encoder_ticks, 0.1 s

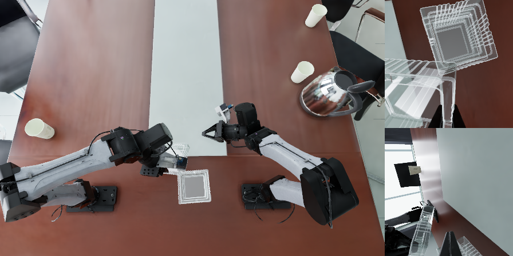R joints 26 80 32 2 -48 52, 225 -103 96, 9 87 -48, -7 -48 -88, 1. L joints -63 87 71 -60 23 35, 85 41 146, -24 -37 -90, -96 23 16, 12. Camera 4 -40 874, 30 -2 -95, -1 -100 1
2340,2958,2408,2067,1497,2644,1,1335,3038,2855,1365,2308,2452,12

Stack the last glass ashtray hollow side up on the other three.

2341,2958,2408,2067,1497,2644,0,1279,3077,2944,1308,2232,2664,0
